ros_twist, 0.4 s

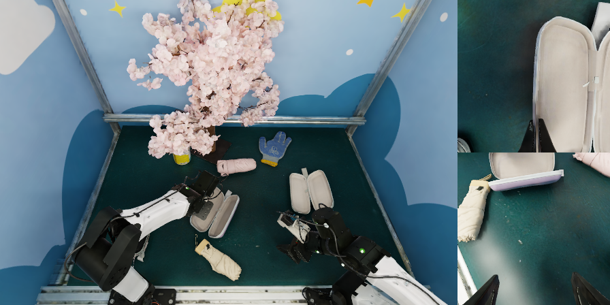R 161 -139 119, 39 58 -72, 83 -56 0, 78. L 298 152 61, 42 3 -91, -42 -88 -22, 3. Camera -122 67 891, 63 -3 -78, -1 -100 3

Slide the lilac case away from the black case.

right_twist: {linear: {x: 0.000, y: 0.000, z: 0.000}, angular: {x: 0.00, y: 0.00, z: 0.00}}
right_gripper: {position: 0.080}
left_twist: {linear: {x: -0.032, y: -0.086, z: -0.001}, angular: {x: 0.01, y: 0.00, z: -0.20}}
left_gripper: {position: 0.000}
